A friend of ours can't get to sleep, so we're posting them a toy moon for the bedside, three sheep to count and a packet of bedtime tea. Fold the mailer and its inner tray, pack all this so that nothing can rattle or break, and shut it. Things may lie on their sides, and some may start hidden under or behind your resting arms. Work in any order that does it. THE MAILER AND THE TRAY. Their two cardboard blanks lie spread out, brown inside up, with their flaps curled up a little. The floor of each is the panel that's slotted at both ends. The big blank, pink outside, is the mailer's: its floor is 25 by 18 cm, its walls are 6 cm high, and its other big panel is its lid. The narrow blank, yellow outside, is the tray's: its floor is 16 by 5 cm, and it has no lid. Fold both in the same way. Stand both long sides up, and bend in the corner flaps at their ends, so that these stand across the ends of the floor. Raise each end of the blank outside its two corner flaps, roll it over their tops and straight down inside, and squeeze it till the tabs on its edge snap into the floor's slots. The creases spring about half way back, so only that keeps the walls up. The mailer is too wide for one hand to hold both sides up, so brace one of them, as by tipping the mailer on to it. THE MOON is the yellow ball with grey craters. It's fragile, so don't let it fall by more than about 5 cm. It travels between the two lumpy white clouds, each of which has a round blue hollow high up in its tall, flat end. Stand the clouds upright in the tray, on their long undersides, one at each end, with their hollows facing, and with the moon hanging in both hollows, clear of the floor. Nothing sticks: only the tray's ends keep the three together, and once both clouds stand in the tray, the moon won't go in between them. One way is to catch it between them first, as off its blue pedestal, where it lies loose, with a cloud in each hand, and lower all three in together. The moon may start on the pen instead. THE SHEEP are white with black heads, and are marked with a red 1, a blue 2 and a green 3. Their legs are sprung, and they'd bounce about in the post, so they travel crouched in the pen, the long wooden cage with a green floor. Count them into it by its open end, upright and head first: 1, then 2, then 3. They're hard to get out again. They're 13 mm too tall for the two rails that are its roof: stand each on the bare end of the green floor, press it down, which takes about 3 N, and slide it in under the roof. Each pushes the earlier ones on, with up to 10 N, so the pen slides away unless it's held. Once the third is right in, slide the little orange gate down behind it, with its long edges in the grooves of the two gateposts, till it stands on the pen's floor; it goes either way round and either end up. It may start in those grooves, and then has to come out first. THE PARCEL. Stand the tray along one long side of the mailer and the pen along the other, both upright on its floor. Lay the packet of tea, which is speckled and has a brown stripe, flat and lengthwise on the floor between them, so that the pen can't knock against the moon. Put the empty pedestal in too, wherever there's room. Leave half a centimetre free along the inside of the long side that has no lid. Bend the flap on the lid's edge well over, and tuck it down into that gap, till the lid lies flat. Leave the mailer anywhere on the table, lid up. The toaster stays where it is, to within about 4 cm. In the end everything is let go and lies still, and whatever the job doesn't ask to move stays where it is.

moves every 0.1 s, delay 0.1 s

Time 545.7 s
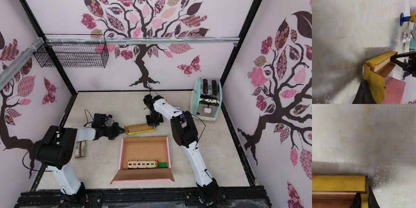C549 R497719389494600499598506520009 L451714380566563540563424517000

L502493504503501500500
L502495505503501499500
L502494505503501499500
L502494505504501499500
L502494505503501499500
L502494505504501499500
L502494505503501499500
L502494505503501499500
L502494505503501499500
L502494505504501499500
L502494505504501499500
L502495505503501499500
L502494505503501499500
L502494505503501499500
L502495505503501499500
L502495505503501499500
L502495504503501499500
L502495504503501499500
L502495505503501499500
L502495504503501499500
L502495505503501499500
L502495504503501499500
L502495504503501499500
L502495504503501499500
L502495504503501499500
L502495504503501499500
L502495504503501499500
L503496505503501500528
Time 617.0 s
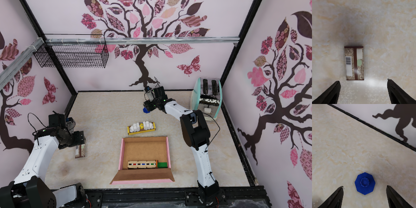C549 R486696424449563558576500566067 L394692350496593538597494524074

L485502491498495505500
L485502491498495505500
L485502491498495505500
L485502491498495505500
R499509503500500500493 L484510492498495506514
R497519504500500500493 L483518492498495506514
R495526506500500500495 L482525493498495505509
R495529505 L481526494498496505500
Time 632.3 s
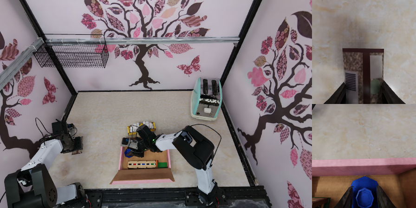C549 R460715344424565498497500600038 L388705350491593536597499526050

R509449501 L508465498500508500490
R508439501 L512474496500512500490
R507453502 L511483495499510499490
R511460503 L515483497500513498490
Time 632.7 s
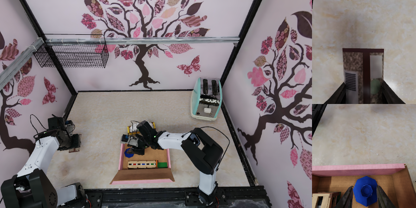C549 R461700345422563499498498600038 L389698348493594534598500519050

R515463503 L520481500501516498490
R516459504 L522480502502518498490
R518458515501497496500 L526482502503520498490
R520465523501494491500 L528484500503521498490
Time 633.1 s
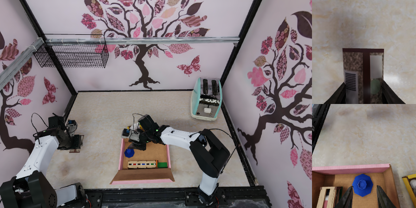C549 R464692348424565500499499600038 L393696348498594533600500507050

R521477524501494489500 L527486500503519498490
R525494525498493485500 L526487500503519498490
R528510522496492481500 L524488500503518498490
R529512527496492480500 L525488500503519497490
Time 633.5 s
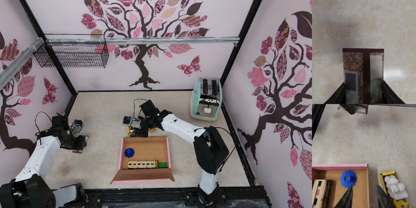C549 R468684362431573500494495600038 L401696347505595532599499487050

R525509516497494485500 L519488501503514497490
R527506516498494485500 L520488501503515497490
R527504519498493484500 L521488501503516497490
R527502530499493483500 L525487501503518497490
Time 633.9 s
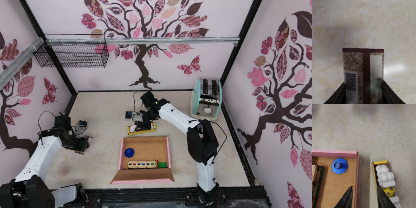C549 R472684372441580498489494599038 L405696346510595530597498474050

R526505520498495485500 L520487502503514497490
R530508516496495483500 L521487502503516497490
R530508516496494481500 L523488501503518497490
R527505520497494482500 L524489501503518496490
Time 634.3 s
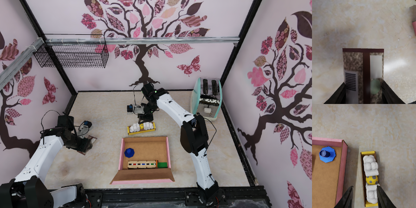C549 R475683384451587499484492598038 L409695345514595529592498461050

R528518513495496484500 L528490499502521496490
R528529503493497486500 L531490499501523496490
R522536494493497490500 L535489498501526496490
R514536494495497494500 L536489497501527495490
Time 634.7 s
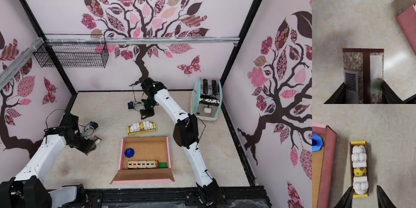C549 R480692387461592495481498598038 L417694345521595524581497442050

R509525495496498496500 L535490496500527495490
R506504500 L535490496500528495490
R503492502 L535490495500528495490
R505492500 L536490494500528494490
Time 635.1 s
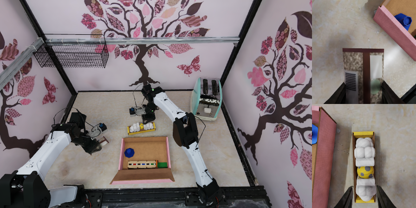C549 R480698387463592493481499598038 L426694344527595517563496423050

R505493499 L536490493500528494490
R506493498 L537490493499528494490
R506493498 L541490492499527494490
R506493497 L544490491499527494490
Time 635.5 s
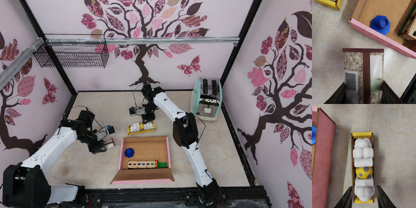C549 R480698387463592493481499598038 L435694343532594508540494408050

R506493497 L546490491499527494490
R506493497 L546490492498527494490
R506493497 L545490493497524494490
R506493497 L545491493497521495490
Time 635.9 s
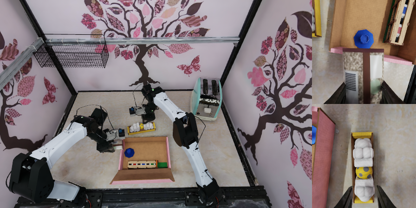C549 R480698387463592493481499598038 L448694343534594499515493401050

R506493497 L547491493496513495490
R506493497 L550491493495507495490
R506493497 L537491494495503495490
R506493497 L537492496495499495490
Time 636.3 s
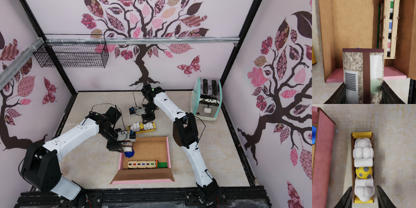C549 R480698387463592493481499598038 L460694341533594493503491400050

R506493497 L541492497495498495490
R506493497 L550492499495498495490
R506493498 L541492498496499495490
R506493498 L540491499495498495490
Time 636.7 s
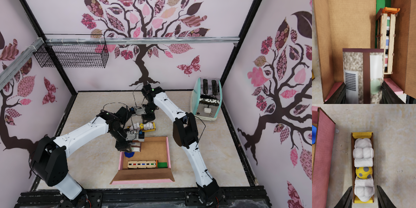C549 R480698387463592493480499598038 L472694342534594490503489401050

R505493498 L542491498495497495490
R506493498 L549491499495498495490
R506493498 L539492494495499496490
R506493498 L535495495495499496490
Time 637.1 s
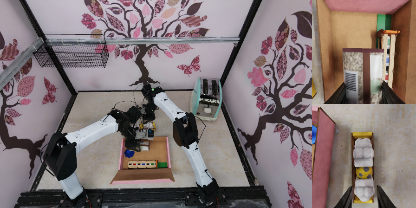C549 R480698387463592493480499598038 L483694343534593489503487401050

R505493498 L531497496495498496490
R506493498 L531499497495498496490
R505493498 L527499496496499496490
R504493498 L520500494496500496490
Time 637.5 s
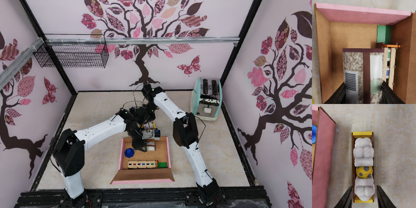C549 R481698387463593493480499598038 L488696343534593488505485401050

R504493498 L515501495497500495490
R504493498 L512502496497500495490
R504493498 L511505495497500496490
R504493498 L509508493496500497490
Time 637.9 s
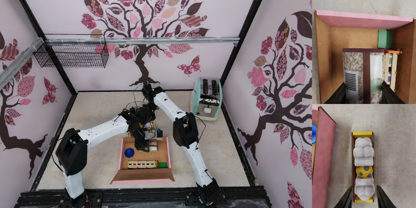C549 R481698387463593493480499598038 L490697344536593489505486401050

R504493498 L508510492496500497490
R504493498 L508509492496501497490
R504493498 L508506492496501497490
R504493498 L508503492496501497490
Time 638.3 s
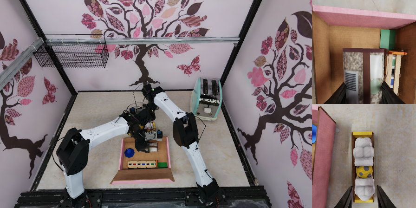C549 R481698387463593493480499598038 L490700344536593489506486401050

R504493498 L508501492496501497490
R503493499 L507500491496501498490
R502493499 L507500491496501498490
R501494499 L507500491496501498490
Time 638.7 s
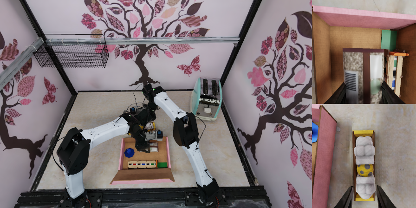C549 R482697387463593493480500598038 L491701344536593489506486401050

R500496499 L506500491496501498490
R500496499 L506500491496501498490
R500496499 L506500492496501498490
R500496499 L506500491496501498490
R500496499 L506500491496501498490
R500496499 L506500491496501498490
R500496499 L506500491496501498490
R500496499 L506500491496501498490
R500496499 L505500492496501498490
R500496500 L504500495497500498490
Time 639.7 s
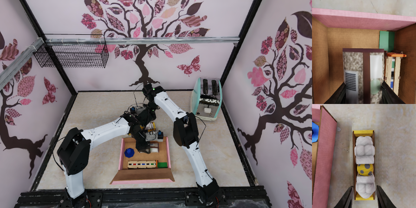C549 R482697387463593492480500598038 L492701343537592487505484401050

R500496499 L502500497
R500496499
R500496500
R500496500
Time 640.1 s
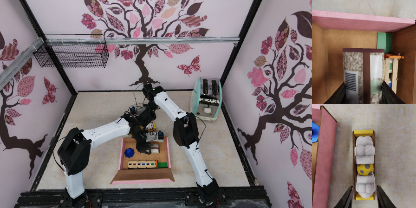C549 R482697387463593492480500598038 L492701342537592486505483402050

R500496500
R500496500
R500496500
R500496500
R500497500
R500497499
R500497500501500501540 L500509500
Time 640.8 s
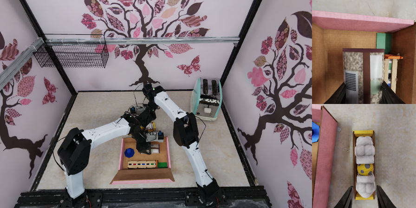C549 R482697387463593492480500598038 L492701342538591485505482402050

R500497500501500501540 L501520499
R499502499501500501530 L502529498
R498506499501500501510 L504532499
R497516499 L505527501
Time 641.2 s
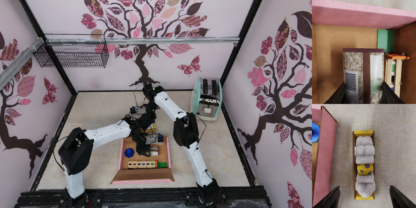C549 R482698387463593492480500598079 L492710340536592484505481402050

R495522500 L505521503
R493527500 L505515503
R491527501 L505513502
R490525502503500502500 L504509499
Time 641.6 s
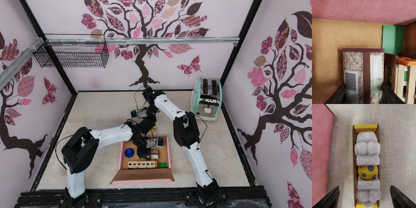C549 R483707386464593491480501598079 L492715340537591485505482402050

R490522503503501502500 L502507496500500500490
R491515502 L501504497
R491514501 L501502496
R491516499 L500501495
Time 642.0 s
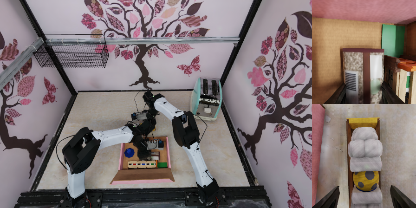C549 R482711387463593493480499598079 L493717338537591484505481402050

R492517497 L500501495
R493516496 L500500494499501500490
R493516496 L500500492
R494518496 L500501490
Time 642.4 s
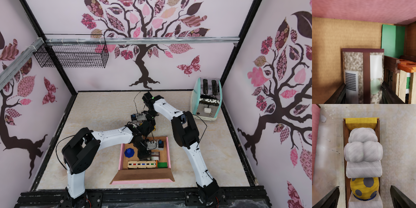C549 R481714387462592494480498598079 L493717338538591485505481402050

R495516496 L500501489
R496515496 L500501486
R496514495 L499501484
R497514494 L498501485497501501490
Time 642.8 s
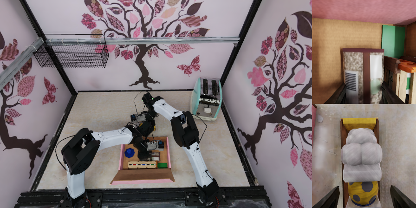C549 R480714388462592495480497598079 L493717337539591485505482402050

R497514494497500499500 L497501487497501502490
R497514494497500499500 L497501489497501502490
R497514494497500499500 L496501489497501502490
R497514494497500499500 L496501490497501502490
R497514494497500499500 L496501490497501502490
R498513494497500499500 L496501489497501502490
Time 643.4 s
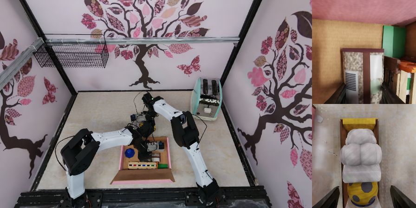C549 R480714387462592495480497598079 L494717336539591485505482402050

R498513494497500499500 L496501489497501502490
R500511496 L496501489497501502490
R500509498 L496501489497501502490
R500508498 L496501489497501502490
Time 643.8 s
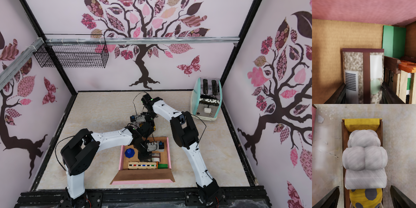C549 R479715387462592495480498598079 L494717336539591485505482402050

R500508498 L497500491498501502490
R500508498 L496501493498501502490
R500508498 L496501494
R500508498 L496500495
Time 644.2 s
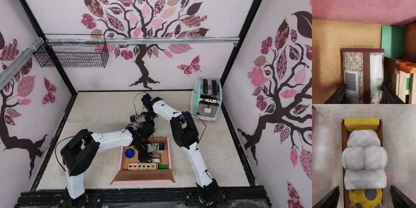C549 R479716387462592494480498598079 L494717335539591485504482402050

R500507498 L496500495
R500504498 L496501495
L496501495
L496500495
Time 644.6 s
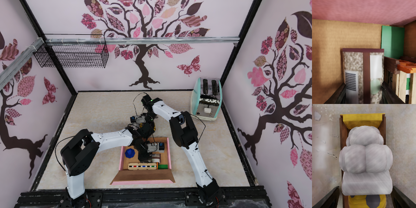C549 R480718386463593493481499598079 L494717335539591485504482402050

L496501495
L496501495
L496501495
L496501495
L496501495
L496501495
L496500496
L496501497
L496500497
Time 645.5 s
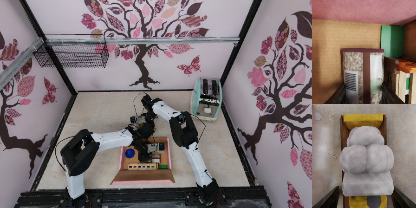C549 R479718386462592493480500598079 L494717335539591484504482402050

L496501497
R500499500501500500467 L498501502499500501514
R500499500501500500467 L499501507500500500513
R500498500500500500478 L500501507500500500509
R500496502501500500494 L500502508
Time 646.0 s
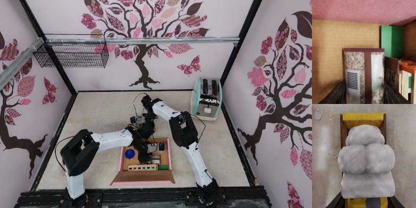C549 R479718386463592493480500598053 L494716334539591484503481402060

R500496502501500500494 L500493509
R499496502501500500494 L500485509
R499496502501500500504 L500470511
R499496502 L501458513
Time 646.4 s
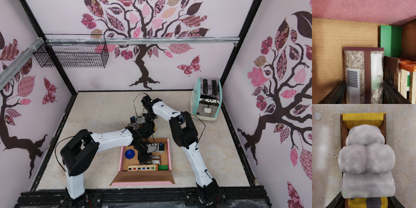C549 R479718386463592493480500598053 L493713333536591481504478403060

R499496502 L502459514503499498500
R499496502 L501454513504500497500
R499496502 L499451514505499498500
R499496502 L499456515505499498500
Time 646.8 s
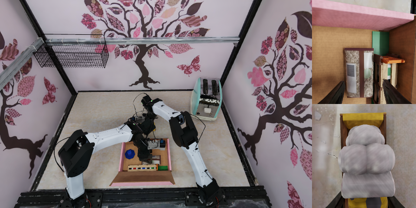C549 R479718386463592493480500598053 L494702333536591480503477403061

R499496502 L491455513506498496500
R499496502 L481456509507497495500
R500497502 L482463509507496495500
R500496502 L476467506508495494500
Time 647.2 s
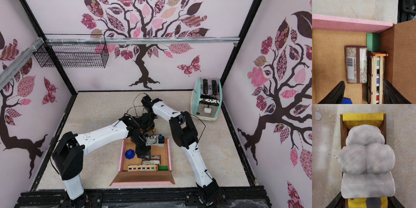C549 R479718386463592493480500598053 L491692333539590483504479402061

R500497503 L471474501508494493500
R500497503 L467477501508493493500
R500496503 L467472502510493491500
R500497503 L470470504511492490500
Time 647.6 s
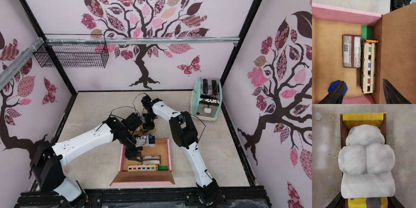C549 R479718386463592493480500598053 L480686328544589487508482402061

R500497503 L469472502510492491500
R500497503 L469472502510492491500
R500497503 L467472501510492491500
R500497503 L467474500510493492500
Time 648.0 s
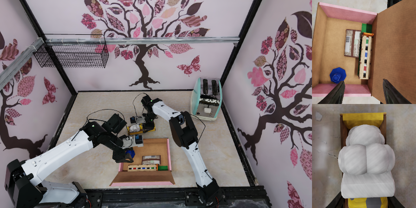C549 R479718386463592493480500598053 L469678324552585497514488402061

R500498503 L466474498510493492500
L466474497509494492500
L467477497508494493500
L477482500507496495500
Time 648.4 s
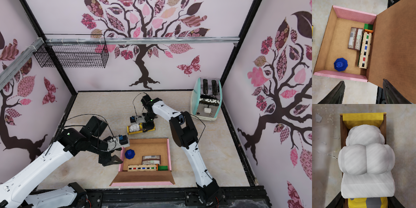C549 R479717386462592493480499598053 L458670321559580507521493403061

L481486500506498497500
L484488501506498497500
L483487503507497497500
L485486502508498497500
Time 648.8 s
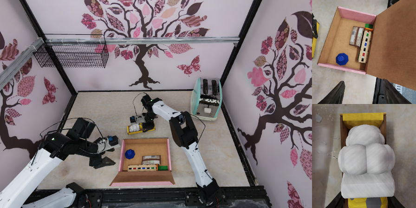C549 R479717386462592493480499598053 L453667318562578510524493403061

L487488503507498498500
L490489505506499498500
L491489506506499498500
L491488507507499498500
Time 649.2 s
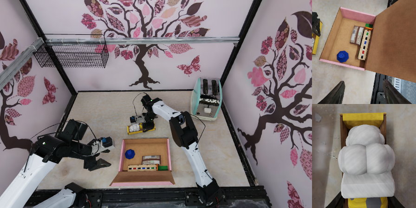C549 R479717386462592493480499598053 L449666316563577511525493403061

L492486507508498498500
L492486507508498498500
L495486508508499498500
L497487510508499499500
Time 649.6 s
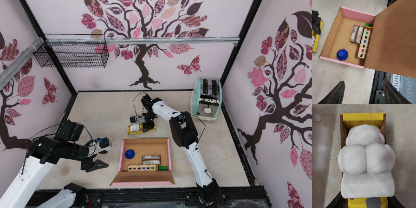C549 R479717386462592494480499598053 L447665315564576512526493404061

L498487511508500499500
L498487511508499499500
L498488512508499499500
L499488512508498499500
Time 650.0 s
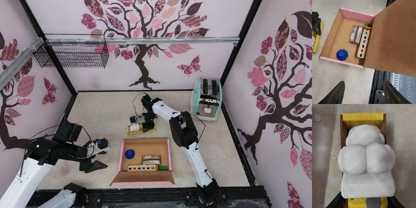C549 R479717386462592493480499598053 L447665314564576512525494403061

L499488513508498499500
L498488513508498499500
L498489513508498499500
L499489513508498499500
L499489513508498499500
L499489513508498499500
L499489513508498499500
L499489513508498499500
L499489513508498499500
L499491510507499500500
L499496507504500500500
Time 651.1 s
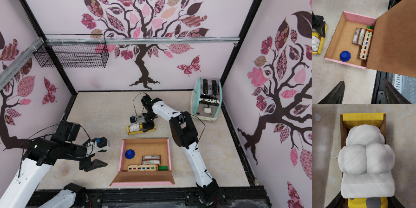C549 R479717386463592493480499598053 L447662316565574517527498404061

L498499504
L498501502
hold
hold
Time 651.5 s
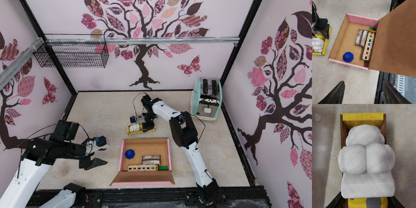C549 R479717386463592493480499598053 L447662317565574518527500404061

hold
R500484499
R500468499
R501454499
R502448497
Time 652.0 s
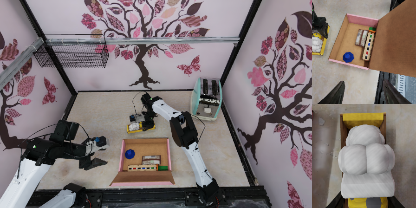C549 R478711388462592495480498598053 L447662317565574518526500404061

R505448493
R506449490
R510458483498501498500
R513470476497502497500
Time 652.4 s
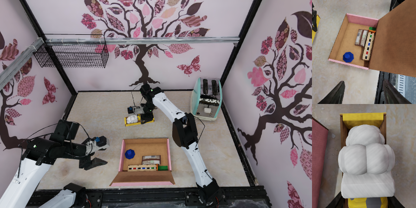C549 R477693389459591498480493598053 L447662317565574518526500404061

R520486464498504497500
R521482459503506499500
R518475458509506502500
R511469467515507506500
